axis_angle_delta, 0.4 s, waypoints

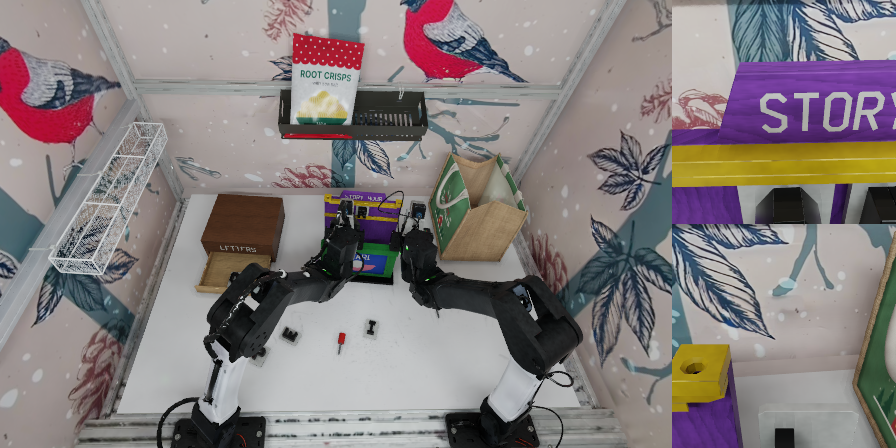R 471 -157 195, 98 -12 -14, -12 -99 0, 6. L 491 12 186, 98 -12 -14, -12 -99 0, 31. Camera -128 72 919, 63 -3 -78, -2 -100 2

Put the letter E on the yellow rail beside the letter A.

right position: 0.1 0.3 0.1; rotation: 0.52 -0.62 0.59 0.8; gripper: 0.0
left position: -1.1 0.3 0.6; rotation: -0.68 -0.66 -0.33 1.0; gripper: 3.0
